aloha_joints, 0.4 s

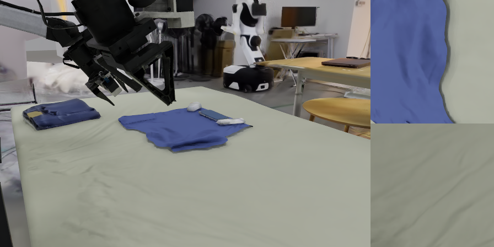R joints -13 77 99 -84 -6 -12, 276 -392 317, 50 1 -87, 3 -100 0, 92. L joints -32 100 86 -44 -18 66, 405 157 184, 60 0 -80, -80 4 -60, 55. Camera 103 -792 402, 48 83 -30, 87 -50 0
[-0.566, 1.750, 1.500, -0.760, -0.319, 1.144, 0.60, -0.225, 1.342, 1.733, -1.461, -0.112, -0.217, 1.00]

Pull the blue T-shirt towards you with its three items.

[-0.421, 2.182, 1.936, -0.997, -0.146, 1.149, 0.59, -0.225, 1.342, 1.733, -1.461, -0.112, -0.217, 1.00]
